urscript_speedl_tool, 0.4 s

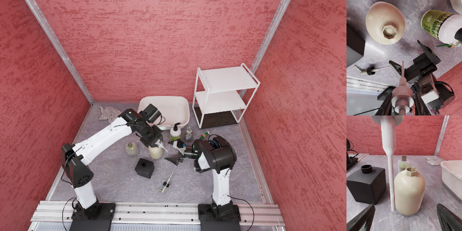R -31 805 402, -98 8 18, 18 -7 98, 90. L -76 689 386, 38 92 3, 67 -30 68, 30. Camera 898, 0 77 64, 100 0 0

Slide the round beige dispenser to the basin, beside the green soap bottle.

speedl(in_tool([-0.061, 0.016, 0.007, 0.06, -0.02, 0.10]), a=5) # right
rq_move(1) # right
speedl(in_tool([0.051, 0.007, -0.093, 0.03, 0.36, -0.09]), a=5) # left
rq_move(203) # left
